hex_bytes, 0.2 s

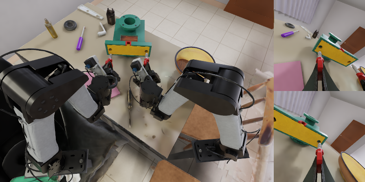R 64 504 395, 3 0 100, 86 -52 -2, 10. L -105 509 397, 2 9 100, 86 -51 3, 10. Camera 605, 4 89 46, 100 -4 0

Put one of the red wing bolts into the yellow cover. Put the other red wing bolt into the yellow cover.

805802800800800800FFF7FA7FD800800800800FFF
